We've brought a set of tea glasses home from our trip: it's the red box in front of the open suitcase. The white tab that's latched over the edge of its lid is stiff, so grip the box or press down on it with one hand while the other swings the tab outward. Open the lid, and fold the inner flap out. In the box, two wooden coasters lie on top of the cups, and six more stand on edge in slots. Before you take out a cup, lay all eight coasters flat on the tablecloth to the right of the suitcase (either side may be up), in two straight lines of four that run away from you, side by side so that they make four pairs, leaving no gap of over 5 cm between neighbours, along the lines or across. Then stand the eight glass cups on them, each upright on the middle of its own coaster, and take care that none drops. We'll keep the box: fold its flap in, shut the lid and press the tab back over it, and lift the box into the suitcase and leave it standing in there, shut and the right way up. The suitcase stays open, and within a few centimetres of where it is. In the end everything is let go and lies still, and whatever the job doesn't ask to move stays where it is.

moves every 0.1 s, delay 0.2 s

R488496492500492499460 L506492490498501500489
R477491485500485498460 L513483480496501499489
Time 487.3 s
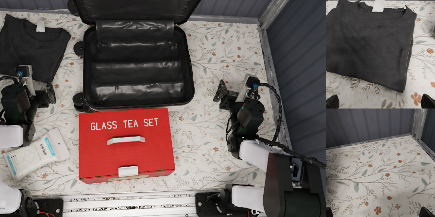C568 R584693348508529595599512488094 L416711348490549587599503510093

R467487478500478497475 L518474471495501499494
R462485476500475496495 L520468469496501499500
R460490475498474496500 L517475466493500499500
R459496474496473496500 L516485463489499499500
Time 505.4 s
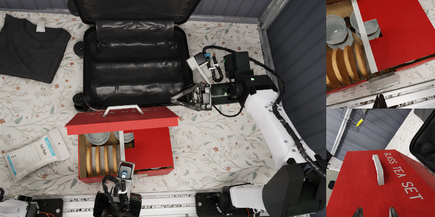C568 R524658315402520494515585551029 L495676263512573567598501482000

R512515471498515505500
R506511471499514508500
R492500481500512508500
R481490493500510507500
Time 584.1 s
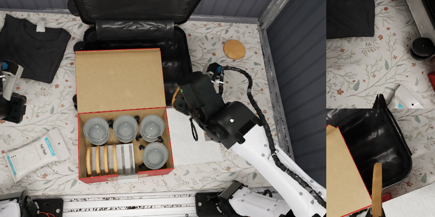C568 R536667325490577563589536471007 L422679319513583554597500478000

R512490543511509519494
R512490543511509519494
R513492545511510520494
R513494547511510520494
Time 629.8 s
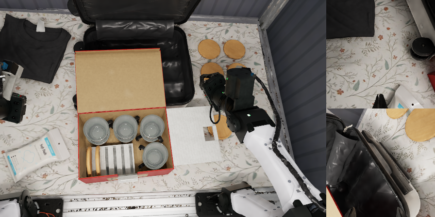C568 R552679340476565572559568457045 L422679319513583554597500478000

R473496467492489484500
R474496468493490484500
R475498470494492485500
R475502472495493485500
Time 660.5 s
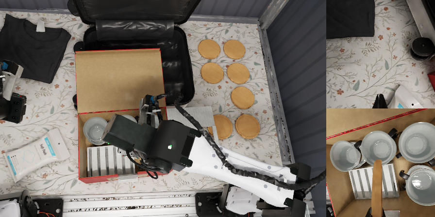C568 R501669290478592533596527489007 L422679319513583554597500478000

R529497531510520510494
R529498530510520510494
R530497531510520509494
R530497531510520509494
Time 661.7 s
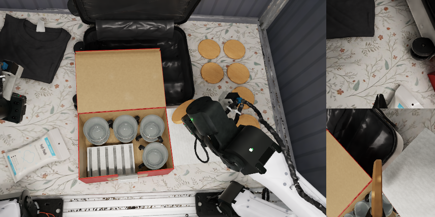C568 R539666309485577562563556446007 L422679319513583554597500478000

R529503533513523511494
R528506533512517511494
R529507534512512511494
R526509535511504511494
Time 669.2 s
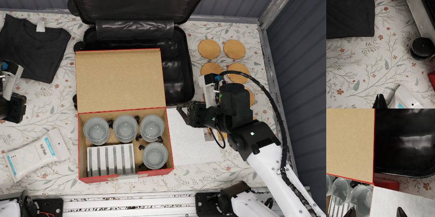C568 R533677317443568546582552525045 L422679319513583554597500478000

R466502491503483485500
R466503490503482485500
R466503489503481484500
R467504489503480484500
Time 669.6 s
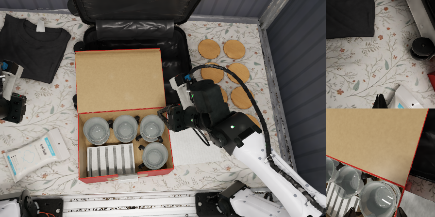C568 R519678313444574536581540544045 L422679319513583554597500478000

R467505488503479484500
R468506487503479484500
R468507486503478484500
R468507485503478484500
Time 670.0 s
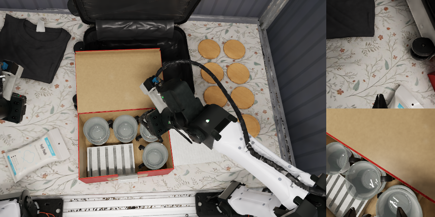C568 R506679309447580526573527563045 L422679319513583554597500478000

R469508484503478484500
R469509483503478483500
R470510483503478483500
R474510484502479483500
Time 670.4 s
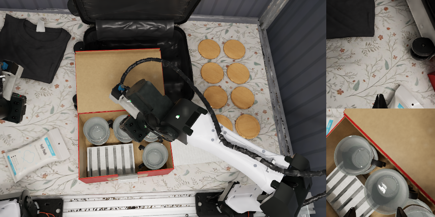C568 R492681304452586518558516580045 L422679319513583554597500478000

R480509486502482484500
R487509488501485486500
R497507492500490488500
R499507493500492489500
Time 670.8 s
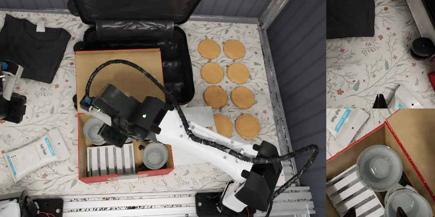C568 R479682299459590512541507591045 L422679319513583554597500478000

R499507494500493490500
R497507493500493491500
R498507493499493491500
R500507494499494491500
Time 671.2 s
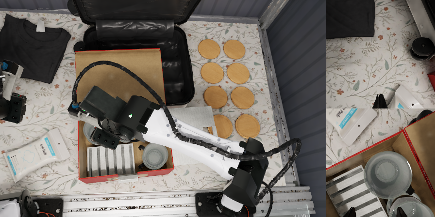C568 R476683298463592510532503595045 L422679319513583554597500478000

R500506495499495492500
R501506494499495492500
R500507494499495492500
R502506495499496492500
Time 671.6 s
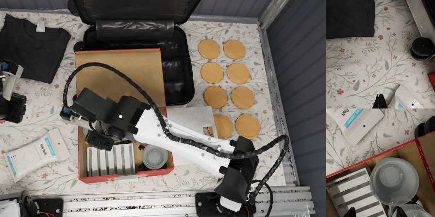C568 R473683296465593509527501596045 L422679319513583554597500478000

R505506497499498493500
R508506497499499494500
R509505498499500494500
R508505498499500495500
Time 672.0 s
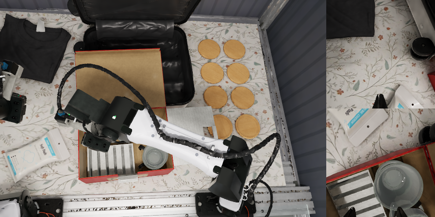C568 R471684296467594508523500597045 L422679319513583554597500478000

R508505498498500495500
R506504498498500495500
R504503499499500497500
R502502500
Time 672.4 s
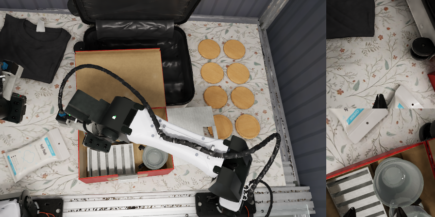C568 R472684295469595508523500597045 L422679319513583554597500478000

R502501500
hold
hold
R494509502500500500482
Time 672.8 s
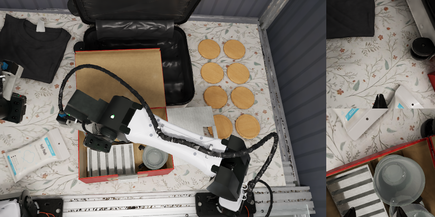C568 R473685295471596507523500597045 L422679319513583554597500478000

R488517503500500500482
R488517504500500500490
R486519504
R486515504
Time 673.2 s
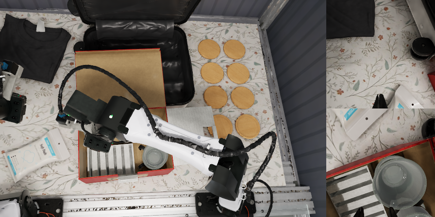C568 R472687295472596507523500597027 L422679319513583554597500478000

R486514504
R488512503
R491512502
R494512501
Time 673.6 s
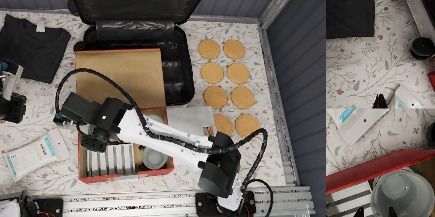C568 R469692296473596507523500597027 L422679319513583554597500478000

R496513500
R497514500
R497514500
R496513501
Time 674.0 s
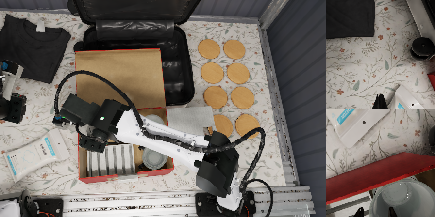C568 R468695297472596507523500597027 L422679319513583554597500478000

R496510501
R496508501
R496506500
R497506500
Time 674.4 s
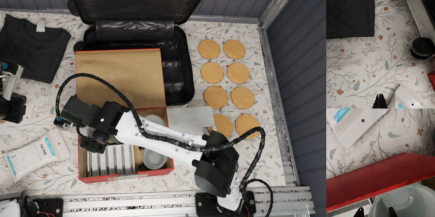C568 R468697297472596507523500597027 L422679319513583554597500478000

R498506500
R498506500
R499505500
R499503500
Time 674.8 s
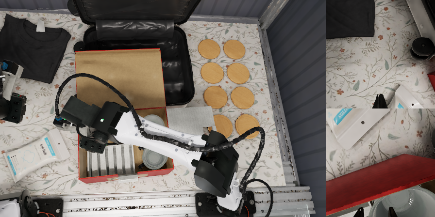C568 R468697297471596507523500597027 L422679319513583554597500478000

hold
hold
hold
hold
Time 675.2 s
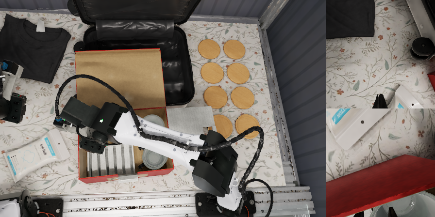C568 R467698297471596507523500597027 L422679319513583554597500478000

hold
R500500499500500500473
R500500499500500500473
R500500500500500500490
R500500499499500500494
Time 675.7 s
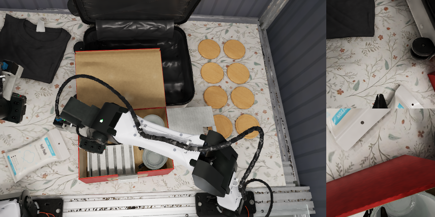C568 R467698297471596507523499597009 L422679319513583554597500478000

R500500499499500500494
R500500499499500500494
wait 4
R501485499
R502471497
R504457497
R505447498
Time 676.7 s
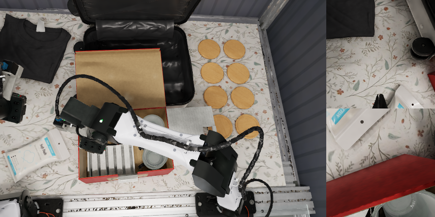C568 R468698297472596507523500597007 L422679319513583554597500478000

R517452502501505501494
R530458505501510500494
R541461508501515500494
R545456511502516502494
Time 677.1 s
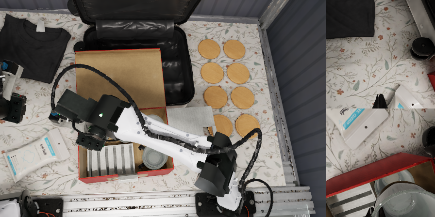C568 R468688296473596506525500597007 L422679319513583554597500478000

R547455516503518503494
R546457518504518502494
R546464518504517501494
R546469517503516501494
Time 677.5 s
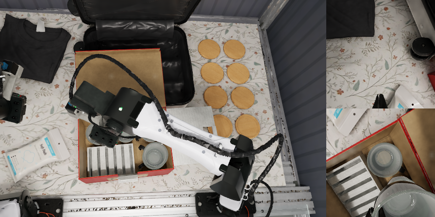C568 R480679298475596509539502592007 L422679319513583554597500478000

R548475519503515501494
R549477521504514501494
R548480522504512501494
R547482523504510501494
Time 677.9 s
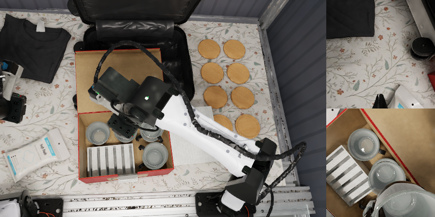C568 R492673304477596513553502585007 L422679319513583554597500478000

R546486523505508501494
R545489523505506501494
R543492523505504502494
R540493524505503503494
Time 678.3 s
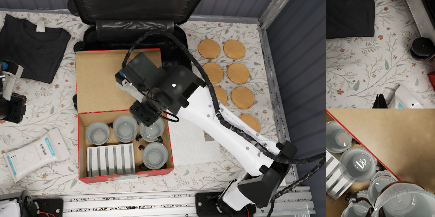C568 R507672312480597515564501577007 L422679319513583554597500478000

R537495525505502503494
R535496525506501503494
R534496526506500503494
R534497526506499503494
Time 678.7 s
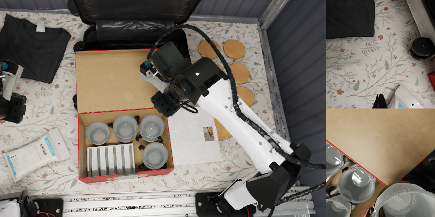C568 R520674319483597516570501571007 L422679319513583554597500478000

R534496526506499504494
R534497526506499503494
R534498526506499503494
R534500526506499502494
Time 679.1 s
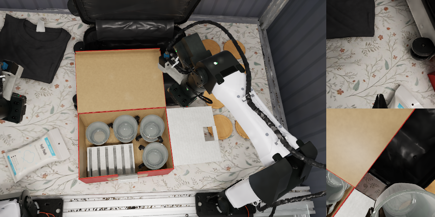C568 R532677328483597517574501568007 L422679319513583554597500478000

R534503526505499502494
R533506527504499501494
R533508528504499501494
R533508528504499501494
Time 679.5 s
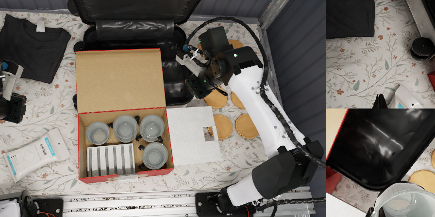C568 R544679335482596519576501565007 L422679319513583554597500478000

R533505528505499501494
R533503529505499501494
R533501531505499501494
R534499533506500501494
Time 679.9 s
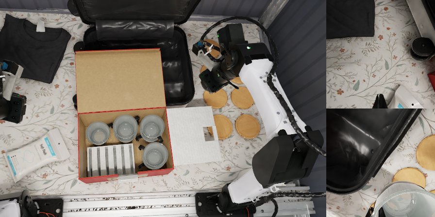C568 R556685343483597518579502562007 L422679319513583554597500478000

R534499532506500501494
R535499531506500501494
R534500531506500501494
R535500531506500500494
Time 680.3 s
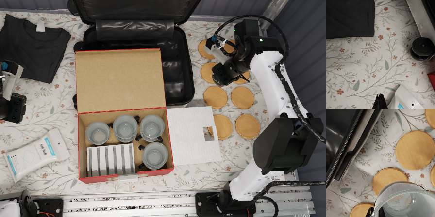C568 R567689351483597519581503558007 L422679319513583554597500478000

R535500530505500500494
R535500530505500500494
R536500529505500500494
R536501527504501500494
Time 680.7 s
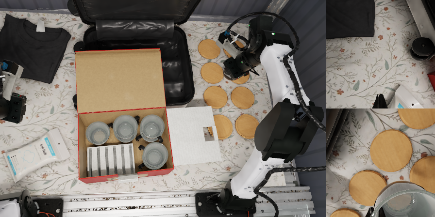C568 R578692360484597521583502555007 L422679319513583554597500478000

R524497518503499500494
R520500515503499500494
R517501512502499501494
R517503513
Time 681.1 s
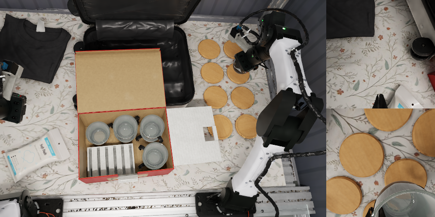C568 R589696368485596523585501552007 L422679319513583554597500478000

R513500510
R510501505
R506501504504499500494
R504502504504499500494
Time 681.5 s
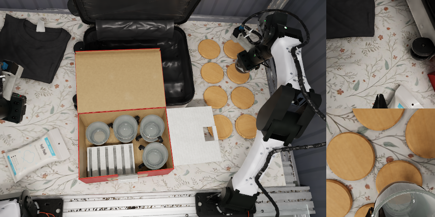C568 R593700371485596522585502552007 L422679319513583554597500478000

R503504503503499500494
R503502503503499500494
R503502504504499500494
R504504503503499500494
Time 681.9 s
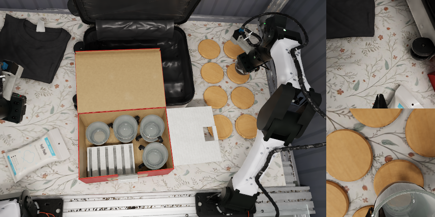C568 R593703371485596522586502552007 L422679319513583554597500478000

R504504503503499500494
R503499504503499500494
R503498503503499500494
R503497502
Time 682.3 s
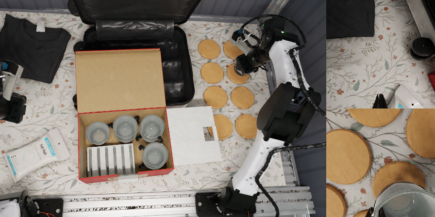C568 R593705371485596522586501552007 L422679319513583554597500478000

R503497502
R502496501
R502496501
R502497501
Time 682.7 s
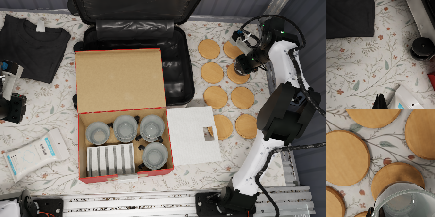C568 R594705372485596523585501552007 L422679319513583554597500478000

R502497501
R502496500
R501496500
R500496500
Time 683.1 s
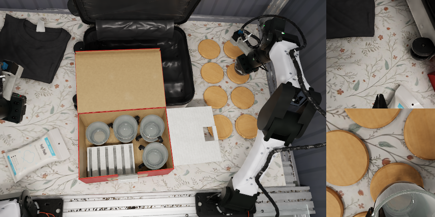C568 R594705372485596524585501552007 L422679319513583554597500478000

R499497500
R499497500
R499501501
R500505503
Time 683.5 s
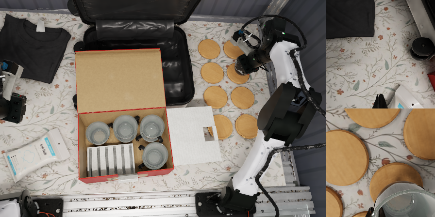C568 R594705372484596524585501553007 L422679319513583554597500478000

R500507503
R500509503
R499509503
R500510503
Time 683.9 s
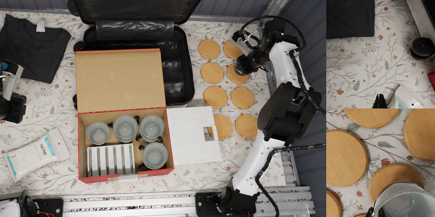C568 R594707372484596524585500553007 L422679319513583554597500478000

R500511503
R500513502
R499512501
R500510501
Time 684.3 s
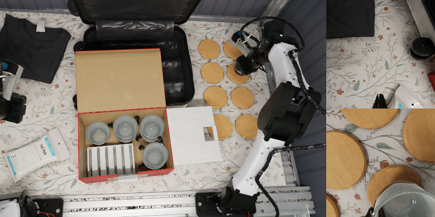C568 R594708373485595525585500553007 L422679319513583554597500478000

R500508501
R500508500
R499508500
R499508500
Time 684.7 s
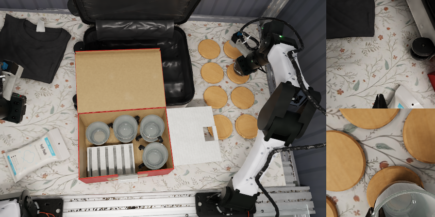C568 R594709373485595526585499553007 L422679319513583554597500478000

R500508500
R500507499
R500505499
hold
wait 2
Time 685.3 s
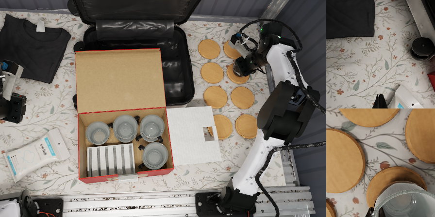C568 R594710373484596525585500553007 L422679319513583554597500478000

R500500500500500500521
R500500500500500500521
R500500500500500500517
hold
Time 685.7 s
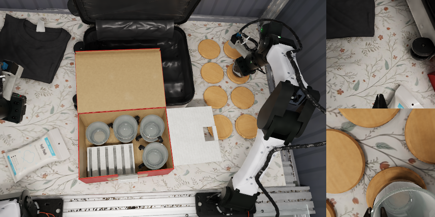C568 R594710373485596525585500553018 L422679319513583554597500478000

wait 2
R500488499
R500475499
R497462498
R495453497
R484459487
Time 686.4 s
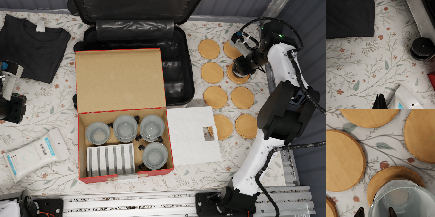C568 R595708373485596525585500553027 L422679319513583554597500478000

R473465478498500500500
R463468473
R459470472
R462473473
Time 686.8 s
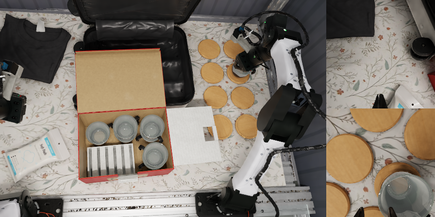C568 R591700370484596524585502552027 L422679319513583554597500478000

R465475474501501497500
R467476476502502497500
R467476477502502497500
R467476478502502497500
